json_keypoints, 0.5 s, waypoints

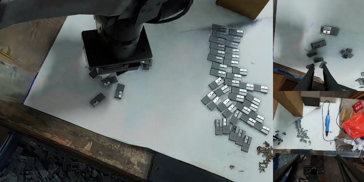R 274 -354 312, 46 -1 -89, -1 -100 1, 93. L 315 36 34, -5 0 -100, 51 -86 -3, 23. Camera 1 -1 699, 41 -2 -91, 29 -95 15
{"right": {"points": [219.1, -353.3, 418.9, 275.0, -297.8, 312.1, 273.9, -411.0, 312.8]}, "left": {"points": [321.4, 35.5, 154.3, 326.4, 17.2, 33.8, 304.2, 54.5, 35.0]}}

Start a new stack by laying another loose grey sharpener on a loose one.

{"right": {"points": [219.1, -353.3, 419.0, 274.9, -297.8, 312.2, 273.9, -411.0, 312.8]}, "left": {"points": [313.1, 33.1, 156.9, 326.9, 17.9, 36.7, 295.7, 48.6, 37.2]}}
